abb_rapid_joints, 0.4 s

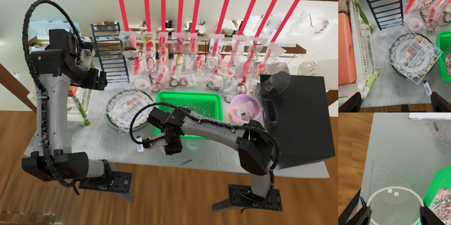R joints 65 117 93 -62 -4 -43, 158 61 65, -4 9 -100, 95 32 -1, 65. L joints 12 78 99 -83 5 12, 283 356 302, 46 0 -89, -2 -100 -2, 93. Camera -125 49 871, 48 3 -87, 10 -99 2
T_ROB_R: MoveAbsJ [65.3,116.8,92.5,-62.0,-4.0,-43.1], vmax, fine, tool0;
T_ROB_R: g_MoveTo 65.1;
T_ROB_L: MoveAbsJ [12.0,78.4,98.8,-83.4,5.2,12.4], vmax, fine, tool0;
T_ROB_L: g_MoveTo 93.2;

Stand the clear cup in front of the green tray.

T_ROB_R: MoveAbsJ [65.4,117.4,89.5,-57.0,-5.1,-44.0], vmax, fine, tool0;
T_ROB_R: g_MoveTo 64.0;
